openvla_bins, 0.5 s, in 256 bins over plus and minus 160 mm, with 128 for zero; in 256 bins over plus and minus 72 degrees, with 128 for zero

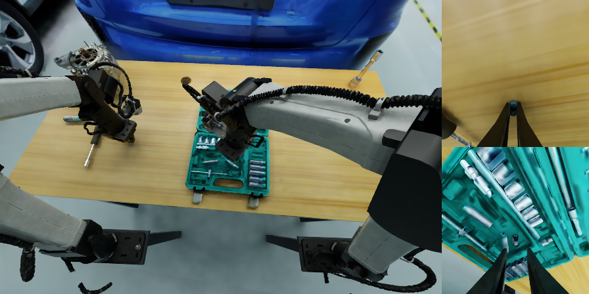R 40 15 537, 0 40 92, 64 -70 30, 31. L -314 -27 605, 2 40 91, 95 27 -14, 11. Camera 548, -1 -42 -91

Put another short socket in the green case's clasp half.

170 42 131 135 130 147 87 134 120 101 125 129 130 0
